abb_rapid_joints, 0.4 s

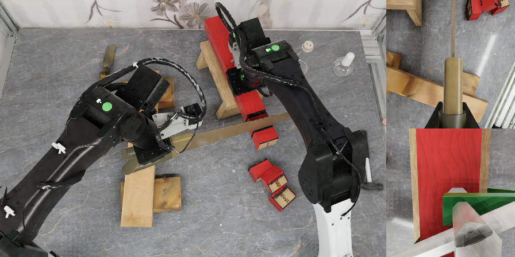R joints 21 130 122 -62 1 2, 487 -117 124, 31 11 -94, 33 -94 0, 50. L joints -36 97 97 -74 12 33, 278 69 221, 10 -32 -94, -94 -35 2, 24. Camera -1 -1 958, 40 1 -92, 1 -100 -1
T_ROB_R: MoveAbsJ [21.3,130.0,122.1,-62.2,0.5,1.8], vmax, fine, tool0;
T_ROB_R: g_MoveTo 49.9;
T_ROB_L: MoveAbsJ [-35.7,96.7,97.3,-74.3,12.4,33.0], vmax, fine, tool0;
T_ROB_L: g_MoveTo 24.0;

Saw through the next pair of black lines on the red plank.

T_ROB_R: MoveAbsJ [21.3,130.7,121.8,-61.9,0.6,2.0], vmax, fine, tool0;
T_ROB_R: g_MoveTo 8.6;
T_ROB_L: MoveAbsJ [-43.9,114.8,115.5,-75.5,8.3,25.0], vmax, fine, tool0;
T_ROB_L: g_MoveTo 0.0;
